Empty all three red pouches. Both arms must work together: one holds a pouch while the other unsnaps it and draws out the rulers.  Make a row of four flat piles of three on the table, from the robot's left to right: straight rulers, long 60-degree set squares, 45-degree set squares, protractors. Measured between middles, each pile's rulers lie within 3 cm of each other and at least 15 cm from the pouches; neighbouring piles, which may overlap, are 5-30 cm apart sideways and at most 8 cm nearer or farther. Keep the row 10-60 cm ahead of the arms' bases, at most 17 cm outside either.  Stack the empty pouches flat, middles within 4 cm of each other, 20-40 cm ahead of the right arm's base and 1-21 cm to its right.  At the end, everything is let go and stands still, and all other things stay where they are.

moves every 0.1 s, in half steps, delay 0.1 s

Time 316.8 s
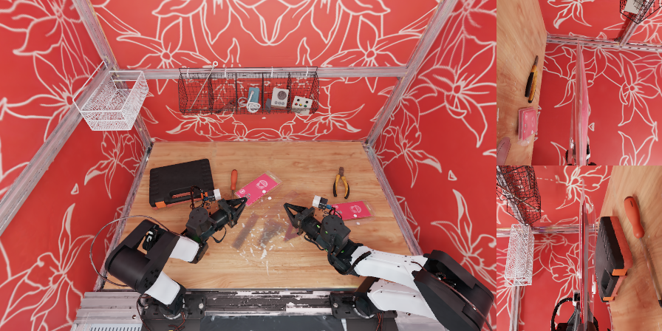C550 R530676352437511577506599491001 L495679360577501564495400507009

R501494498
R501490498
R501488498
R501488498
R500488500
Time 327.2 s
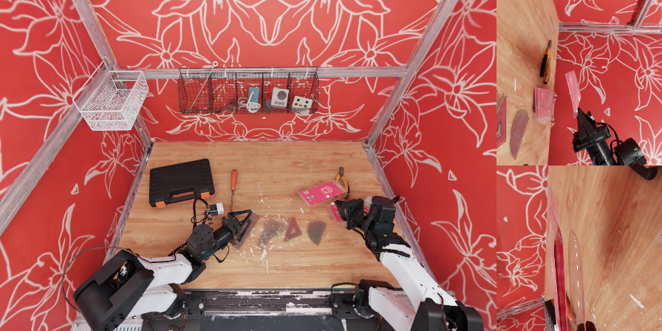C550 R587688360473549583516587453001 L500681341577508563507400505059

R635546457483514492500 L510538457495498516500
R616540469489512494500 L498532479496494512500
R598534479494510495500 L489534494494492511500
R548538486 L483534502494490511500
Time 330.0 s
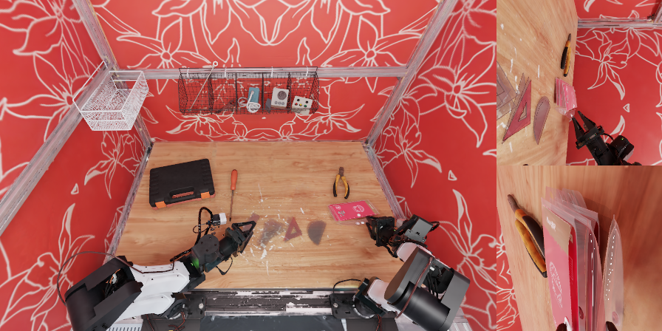C550 R612706352485560578509580441024 L501686336575516564514401508059

R495500496500498500500
R488504493496494502500
R481506476494492505500
R477506460490492510500
R483482450493494510500
R486464442493496510500
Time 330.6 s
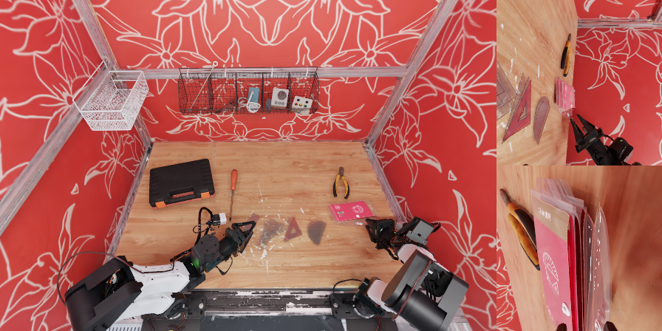C550 R611706347482562576507578438024 L501686336575516564514401508059

R498426456500498503500
R508396473506498495500
R508408486506498495500
R503432490505498496500
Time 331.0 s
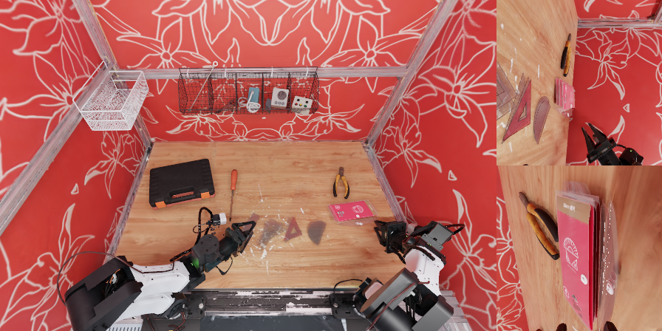C550 R614691342487559579510580441024 L501686336575516564514401508059

R494472491
R492490494498496503500
R496492499
R499488502
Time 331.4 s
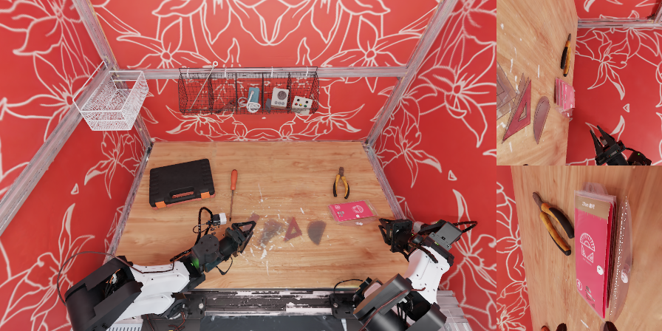C550 R614689341486560579509580440024 L501686336575516564514401508059

R502488504
R502488504
R502490504
R500496503
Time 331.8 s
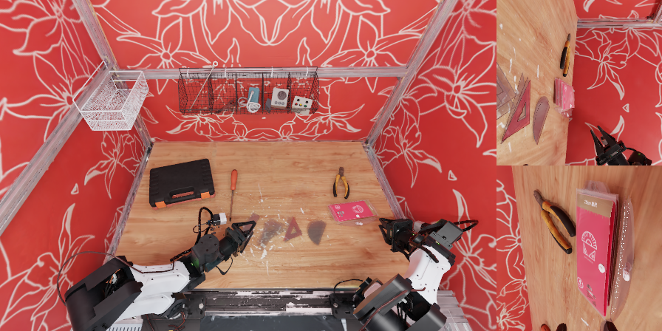C550 R614688341486560579510580441024 L501686336575516564514401508059

hold
hold
hold
hold
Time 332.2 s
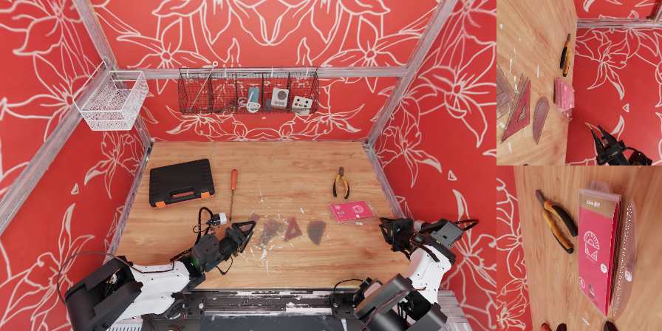C550 R614688341486560579510580441024 L501686336575516564514401508059

hold
hold
hold
hold
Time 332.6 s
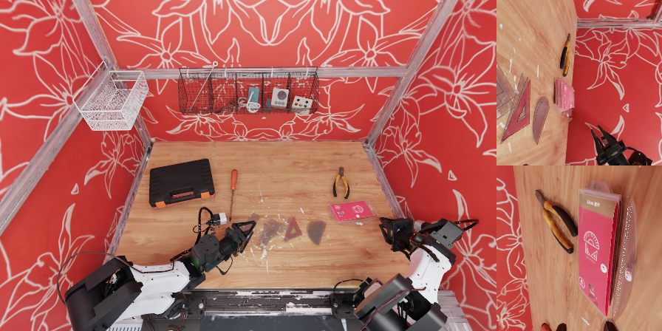C550 R614688341486560579510580441024 L501686336575516564514401508059

hold
hold
hold
hold
